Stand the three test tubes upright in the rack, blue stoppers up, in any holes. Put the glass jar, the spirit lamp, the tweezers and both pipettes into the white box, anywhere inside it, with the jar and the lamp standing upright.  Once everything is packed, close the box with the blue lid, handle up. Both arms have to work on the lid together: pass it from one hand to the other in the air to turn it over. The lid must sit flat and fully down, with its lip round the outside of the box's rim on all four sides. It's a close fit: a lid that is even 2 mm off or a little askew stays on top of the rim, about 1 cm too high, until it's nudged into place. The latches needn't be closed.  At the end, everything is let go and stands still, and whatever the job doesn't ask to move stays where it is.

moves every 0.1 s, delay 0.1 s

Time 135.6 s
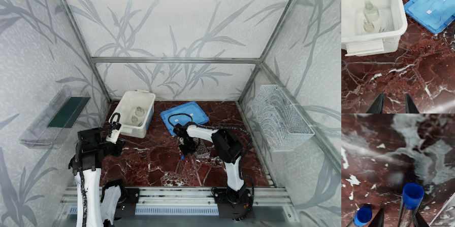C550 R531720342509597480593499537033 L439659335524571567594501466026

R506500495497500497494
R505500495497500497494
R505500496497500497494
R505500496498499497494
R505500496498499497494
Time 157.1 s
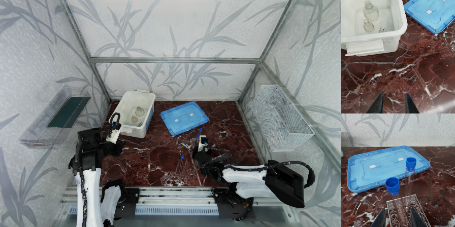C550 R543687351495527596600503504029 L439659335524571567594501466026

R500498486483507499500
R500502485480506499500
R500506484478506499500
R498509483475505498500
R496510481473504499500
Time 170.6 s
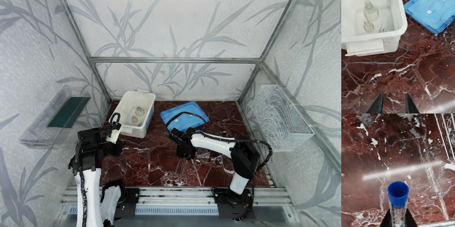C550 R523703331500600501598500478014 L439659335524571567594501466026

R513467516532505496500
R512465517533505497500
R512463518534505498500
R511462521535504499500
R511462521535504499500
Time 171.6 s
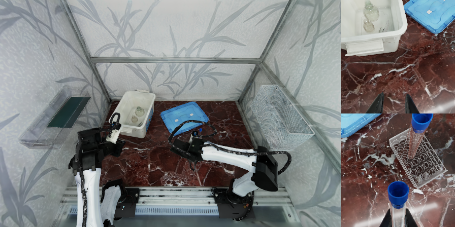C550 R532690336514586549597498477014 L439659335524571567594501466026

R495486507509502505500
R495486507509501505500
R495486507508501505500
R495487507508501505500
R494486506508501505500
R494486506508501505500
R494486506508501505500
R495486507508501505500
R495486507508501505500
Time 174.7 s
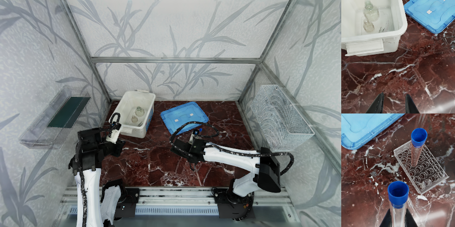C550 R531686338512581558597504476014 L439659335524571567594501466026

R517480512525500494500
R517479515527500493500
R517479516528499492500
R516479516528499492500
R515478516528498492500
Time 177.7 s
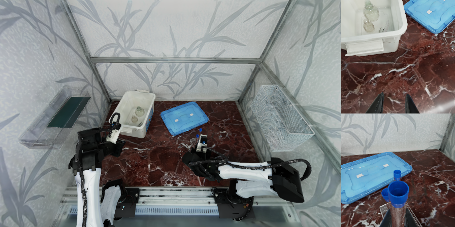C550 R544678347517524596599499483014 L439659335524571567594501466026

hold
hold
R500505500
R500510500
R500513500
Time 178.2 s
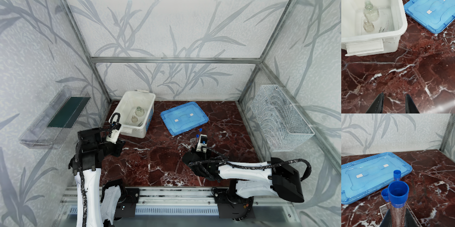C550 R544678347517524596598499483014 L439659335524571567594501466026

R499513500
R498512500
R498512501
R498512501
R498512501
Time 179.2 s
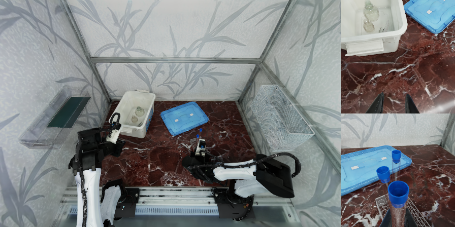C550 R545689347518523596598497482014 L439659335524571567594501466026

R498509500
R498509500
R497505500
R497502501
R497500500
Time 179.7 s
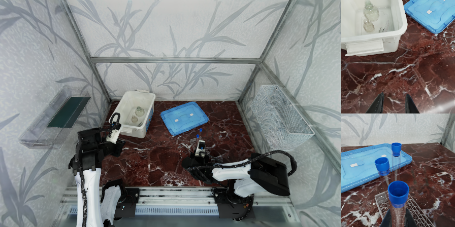C550 R545692347518523596598498482014 L439659335524571567594501466026

R498501500
R498501500
R498501500
R498501500
R498501500
R498501500
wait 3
R499500500500499501516
R499500500500499501516
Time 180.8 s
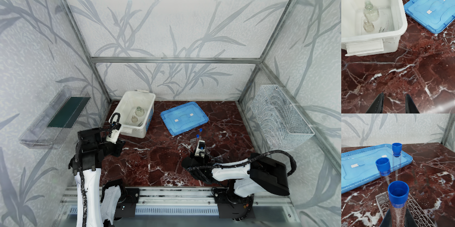C550 R545692347518523596598499482017 L439659335524571567594501466026

R499500500500499501509
hold
hold
R500502499
R501502499
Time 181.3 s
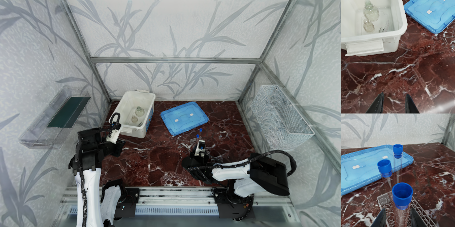C550 R544692347517523596598500482029 L439659335524571567594501466027

hold
hold
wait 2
R498500491
R496499483
R494497478
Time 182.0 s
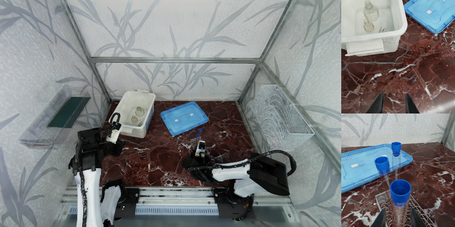C550 R545693346517524596599499483029 L439659335524571567594501466027

R493493477
R486492481498504503500
R478495484495506504500
R486495490496505503500
R484499492493506505500
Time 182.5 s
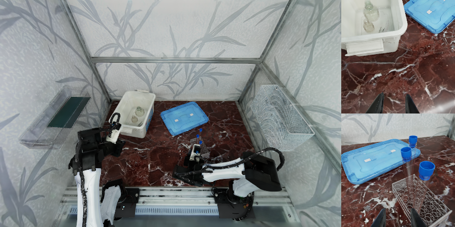C550 R534691339515528595598506483029 L439659335524571567594501466027

R481503493490506506500
R480503494491504505500
R476506499489505507500
R476508504487506508500
R476507505488505507500
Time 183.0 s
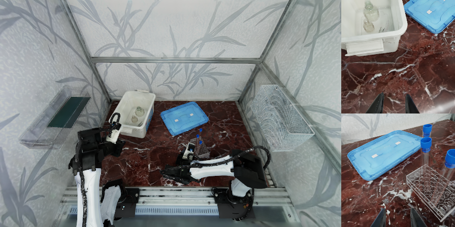C550 R524690339516538591596516476029 L439659335524571567594501466027

R478509514487506509500
R481512520486507510500
R483511520488506509500
R483511524489505510500
R484511528489504510500
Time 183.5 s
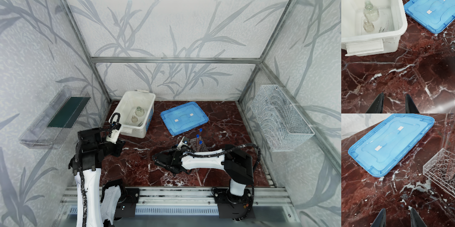C550 R515693346517552583590526465029 L439659335524571567594501466027

R484510533490504510500
R484508538491503512500
R484506538492501512500
R484505540493500513500
R485503528495499510500
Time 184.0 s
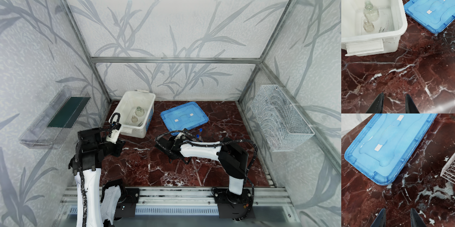C550 R512695361515563577582536455029 L439659335524571567594501466027

R485501529496498510500
R486499532496497510500
R486497541497498512500
R490498533498499509500
R491498532497498509500
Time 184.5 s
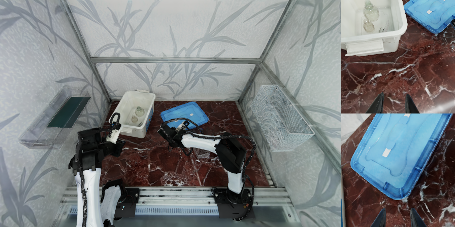C550 R510696375508567574575544451029 L439659335524571567594501466027

R493499534495498510500
R493498534495498510500
R502500538492500510500
R506503536489500509500
R502503524491498506500
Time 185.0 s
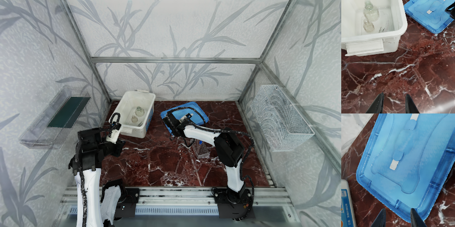C550 R512695389503571570568550447029 L439659335524571567594501466027

R510508516486499505500
R516513510481500504500
R522515509477502504500
R531517507474505504500
R535518498471506505500
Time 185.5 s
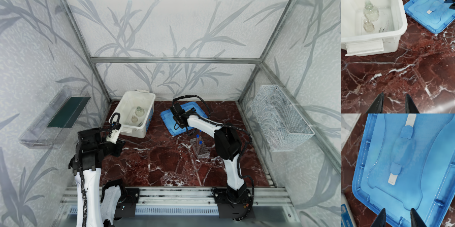C550 R519696399500582558562545436029 L439659335524571567594501466027

R533517490470507506500
R531515485470508507500
R528513482471508507500
R519511481477506506500
R516510479479505505500
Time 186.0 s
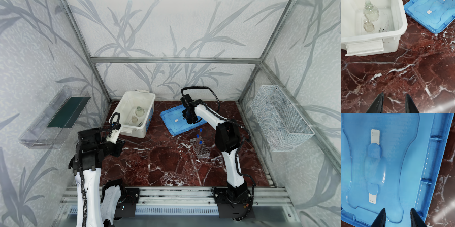C550 R534700401499595532551528419029 L439659335524571567594501466027

R513508479481505505500
R511506483483505505500
R510506486486505505500
R507508486488503503500
R503509486490502502500
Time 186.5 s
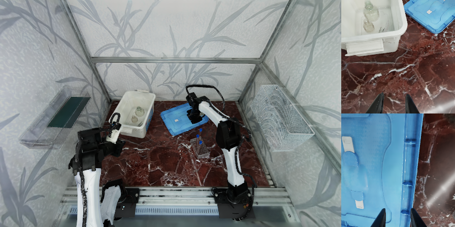C550 R540701398496598517545517412029 L439659335524571567594501466027

R501510487492501501500
R502510488493501501500
R504512487493501501500
R503511489493501501500
R502506492495501501500
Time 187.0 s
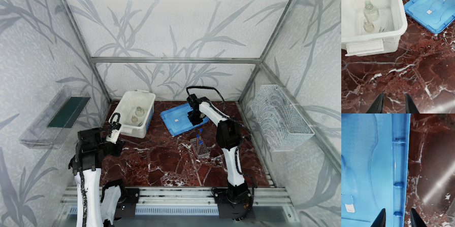C550 R541704395496599512544512411029 L439659335524571567594501466027

R500502495496501502500
R500502495496501502500
R500502494496501502500
R500502495497501501500
R499502494497501501500
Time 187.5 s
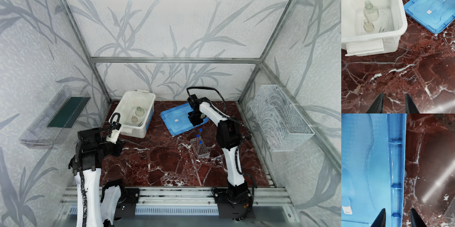C550 R541705395496599511544512411029 L439659335524571567594501466027

R499502494497501501500
R500502494496501501500
R500501494496501501500
R499501494496501501500
R499501494497501501500
R499501495497501501500
R500501494497501501500
R500512495495501500494
R500520496494501499494
R500523497493501499500
R500526496493501498500
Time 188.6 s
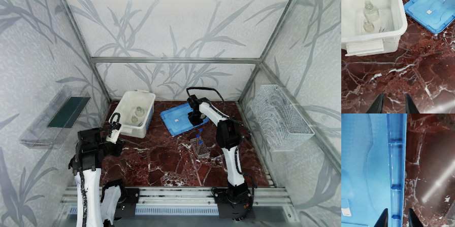C550 R541707395496599510544510411024 L439659335524571567594501466027

R500521497494501499500
R500515498495501499500
R500512498496501499500
R500509499496501500500
R500509498496501500500
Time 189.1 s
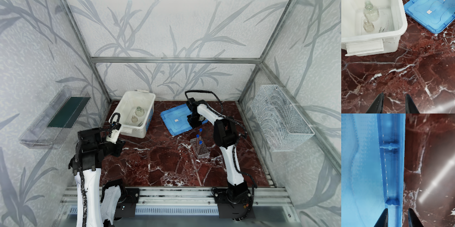C550 R541714395498600505544506410024 L439659335524571567594501466027

R500509498496501499500
R500511497496501499500
R500511497496501499500
R501508496496501499500
R501505497497501500500
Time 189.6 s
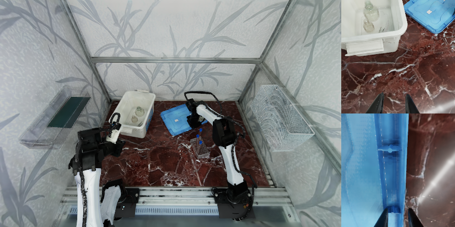C550 R541717395499600504544504410024 L439659335524571567594501466027

R500504497497501500500
R500505496497501500500
R501504496497501500500
R501505496497501500500
R501505496496501499500
R501505496496501499500
R501504496497501500500
R501504495496501499500
R501505495496501499500
R501504495496501499500
R501504494496501499500
R501504494496501499500
R502505494496501499500
R502504494496501499500
R502505494496501499500
R502505494496501499500
R501504494496501499500
R502505494496501499500
R502504494496501499500
R502505494496501499500
R502504494496501499500
R502505494496501499500
R502504494496501499500
R501505494496501499500
R502505494496501499500
R502504494496501499500
R501504494496501499500
R501504494496501499500
R502504494496501499500
R502505494496501499500
R501504494496501499500
R501505494496501499500
R502505494496501499500
R502504494496501499500
R502504494496501499500
R501505494496501499500
R502504494496501499500
R502504494496501499500
R501504494496501499500
R501505494496501499500
R502504494496501499500
R502504494496501499500
R502505494496501499500
R502504494496501499500
R502504494496501499500
R502504494496501499500
R501505494496501499500
R502505494496501499500
R501504494496501499500
R501504494496501499500
R502504494496501499500
R501504494496501499500
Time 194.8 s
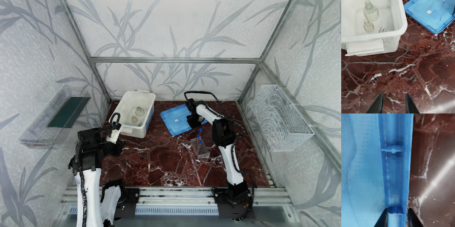C550 R541717396498600504544504410024 L439659335524571567594501466027

R501504494496501499500
R502504494497501499500
R502504494497501499500
R501504494497501500500
R502505494496501499500
R502505494496501499500
R501504494497501499500
R501504494497501499500
R501505494497501499500
R502505494496501499500
R502505494497501499500
R501504494497501499500
R501504494497501499500
R502505494496501499500
R502505494497501499500
R501504494497501499476
R501504494497501499476
R501505494496501499492
R501505495497501500500
R500505496
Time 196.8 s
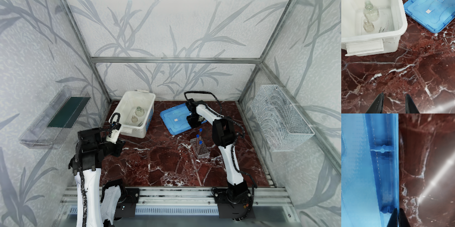C550 R541717395499600503544503410002 L439659335524571567594501466027

R500505496
R500505496
R501505496
R500505496
R500505496
R500505496
R501505496
R500505496
R500505496
R500505496
R501505496
R501505496
R500504496
R500505496
R500496497499501501498
R500488498500501501498
R500480498502501502498
R500471499503500503498
R500464500504500504498
R500456500506500505498
R499456502507500505498
R498459504507500505498
R497464505507500504498
R497470505506500504498
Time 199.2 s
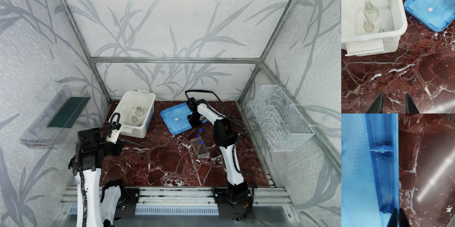C550 R542713394498600502543503410002 L439659335524571567594501466027

R497470506507500504498
R497470507507500504498
R496470508507500504498
R496470508507500504498
R496470508508500504498
R496471508508500504498
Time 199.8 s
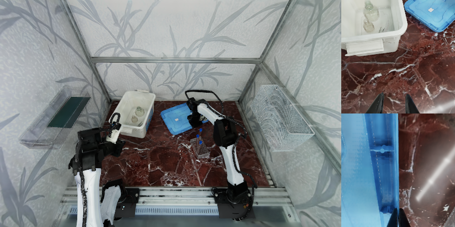C550 R542713393499600501543502410002 L439659335524571567594501466027

R496471508508500504498
R496471508507500504498
R497471507507500504498
R500500500500500500498
R500500500
hold
R500497501
R499495503
R498487505504500502498
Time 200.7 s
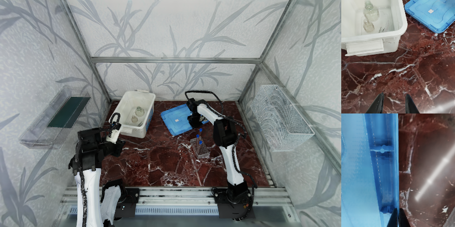C550 R543714392499600500543500410002 L439659335524571567594501466027

R496473509508500504498
R495466511510500505498
R495466511509500505498
R495467510509500505498
R495467510509500505498
R495467510509500505498
R495467510509500505498
R495467510509500505498
R496469509508500504498
R497477508506500503498
R498488506504500502498
R499498502
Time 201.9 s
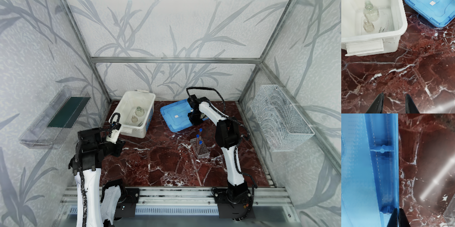C550 R541706395496600507543508410002 L439659335524571567594501466027

hold
hold
R500488503502500501498 L507480507505501499524
R499476505504500502498 L514459513509501498524
R500463508507499503498 L519441518514500496512
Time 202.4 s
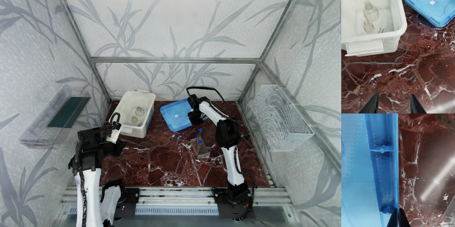C550 R541705395495600508543509410002 L441658335525570567594501465044

R501453510510498504498 L519432520516498495500
R505448507514496503498 L518434517515496491500
R508447505517494502498 L519434515515495489500
R510447501520492501498 L519434512514495486500
R511448501522491501498 L520433510514496485500
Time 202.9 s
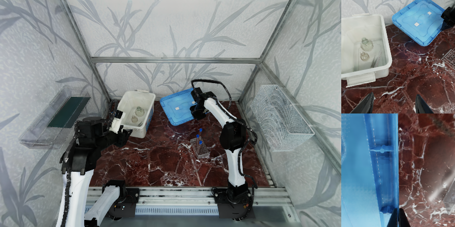C550 R543688396490597521544524413002 L451633339534554577591500459050

R511449500524490500498 L521433510513497485500
R511448501527489500498 L525436511513499485500
R508448498528488501498 L529442514510501487500
R506447497529487502498 L531447516509502489500
R502453498528487503498 L532454519507503493500
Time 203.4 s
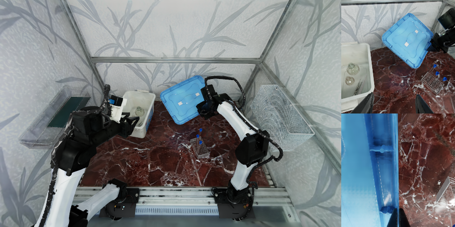C550 R548668389483588544552546428002 L464611340548538579587490452050

R498460499526488503498 L533461520506504495500
R494470503522489503498 L526469517506503497500
R490477503521489503498 L528475517505505499500
R487480502521488503498 L531479518505507501500
R487480501521489504498 L532479517505508502500
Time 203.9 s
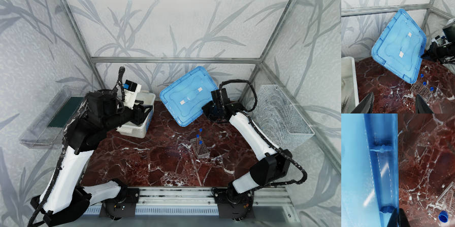C550 R550656382475576560558562447002 L478602348556536574582489443050

R483478500523487505498 L535484516505510504500
R481478500525487506498 L538489515504511505500
R481481502523488505498 L532493510503510505500
R478482501525486506498 L525498509502507504500
R474482500528484506498 L517501508502504502500
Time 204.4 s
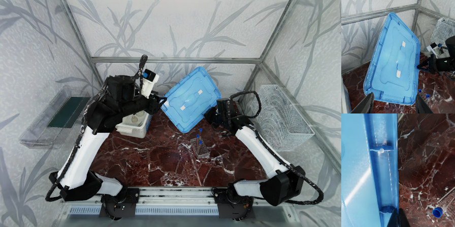C550 R550656376466564569561571464002 L492599355563537568575494434050

R472483497529483507498 L510499504503503501500
R472479497528484507498 L506496502503502500500
R474474502527486507498 L505494501503502500500
R477473504525488507498 L505494501503501499500
R479474504523489506498 L505494501503501499500
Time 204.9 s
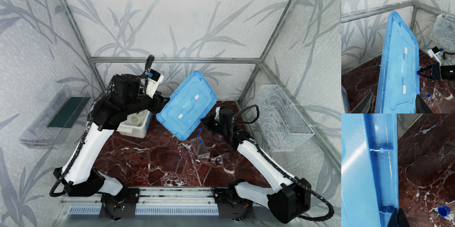C550 R545658370453548574561578488002 L495600357563539567574495433050

R480476503521490506498 L504493500503501499500
R481477502520490506498 L503493501503501499500
R482478502519490505498 L503493501503501499500
R486480503515493504498 L503493501503501499500
R489482504512495503498 L503493501503501499500
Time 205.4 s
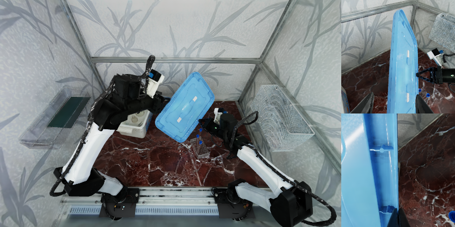C550 R542658369445537575559581503002 L495600356564539567574495433050

R491483505510496503498 L503493501503501499500
R491484505509497502498 L502493501503501499500
R491486505508497502498 L502493501503501499500
R492486505508497502498 L502494500
R492486505508497502498 L502495500
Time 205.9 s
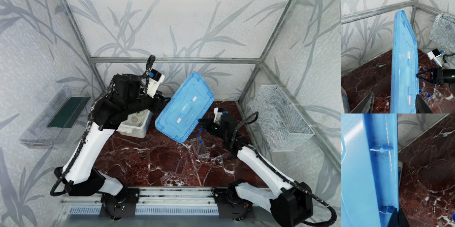C550 R541657368444535575559581506002 L495600357564539567573496432050

R492486505508497503498 L502496500
R492486505508497503498 L501496500
R492486506508498503498 L501496501
R492486506508498503498 L501496500
R492486506508498503498 L501496500
R492486506508498503498 L501496501
R492486506508498503498 L501496500
R492486506508498503498 L501496500
R493487505507498502498 L501496500
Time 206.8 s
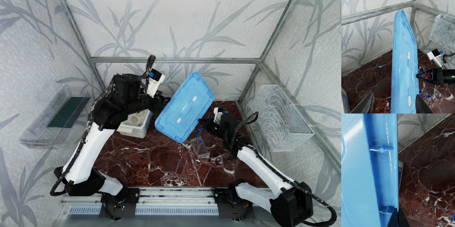C550 R541656368443534575558581507002 L496600357564538567573496432050

R494489505506498502498 L501497500
R496493505504499501498 L501497500
R496494504503499501498 L501497500
R497496504503499501498 L501498500
R497495504503499501498 L501498500
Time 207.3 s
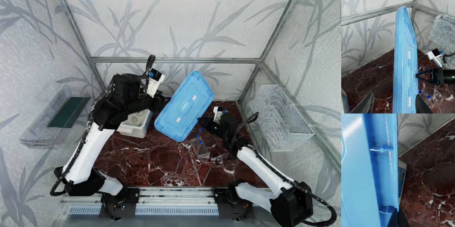C550 R540654369442531576557581511002 L496599357564538567573496432050

R497495504503499501498 L500498500
R497496504 L500498500
R497496504 L500498500
R497496504 L500498500
R497497504 L500498500
R497496504 L500498500
R498497504 L500498500
R497497504 L500498500
R497497504
R498497504
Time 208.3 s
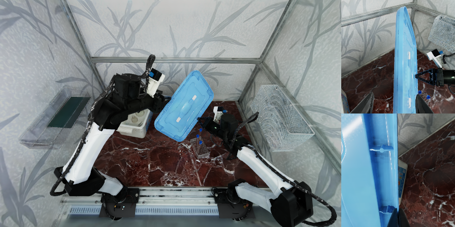C550 R540654369442530575557581511002 L496599357564537567573496432050

R498497504
R498497504 L504510500
R498497504 L508520499499500500500
R498497504 L511525502
R498497503 L511519505499498499500
R499497502 L506506506500497497500
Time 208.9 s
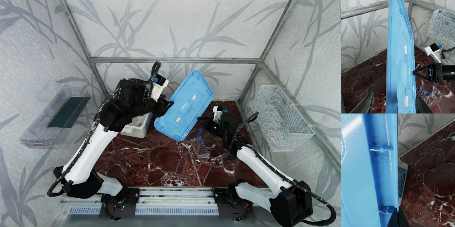C550 R539654369441530575557581512002 L500606357566540564571496430050

R499498501 L505502508501497497500
L504502510501497498500
L506507511500497499500
L504510509498497500500
L505512510497497501500
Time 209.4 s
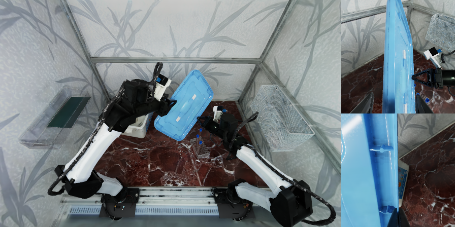C550 R539653370441528576556582513002 L502605358567536565571496429050

L505513510497497501500
L506512510498497501500
L506511510498497500500
L506511510498497500500
L504512509497497501500
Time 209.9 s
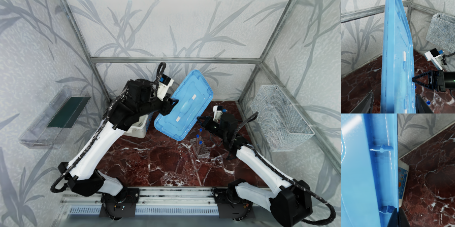C550 R539653370441528576556582513002 L504606361567536565571496429050

L502511507497497501500
L500510505497497501500
L499508504498497501500
L499508504498497501500
L499508504498497501500
L499508504498497501500
L499508504498497501500
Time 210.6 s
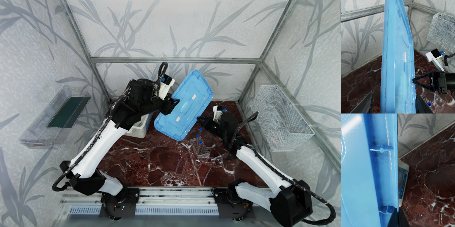C550 R539653370441528576556582513002 L505607362567536565571496430050

L500508503498497501500
L500507502498498500500
L500504502
L500502501
hold
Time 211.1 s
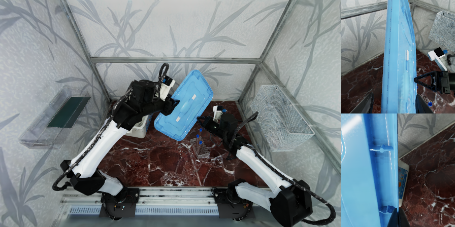C550 R539653370441528576556582513002 L505609362565538566572495431050

hold
L499501501500499500460
L499501501500500500460
L499501500500500500470
L500501499499500500484
